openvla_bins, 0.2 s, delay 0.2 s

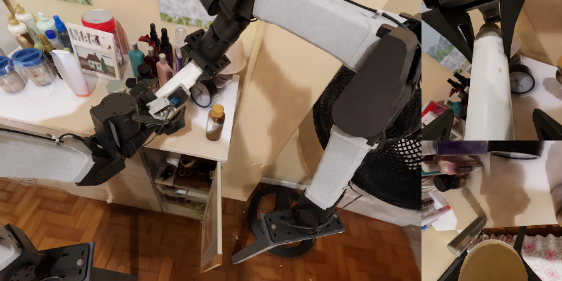R -48 -172 537, -52 34 79, 67 73 14, 46. L -104 -113 531, 39 -67 63, 61 70 37, 91. Camera 557, 9 -57 -82

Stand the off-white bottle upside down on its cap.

128 128 128 128 128 128 1 128 128 128 128 128 128 254
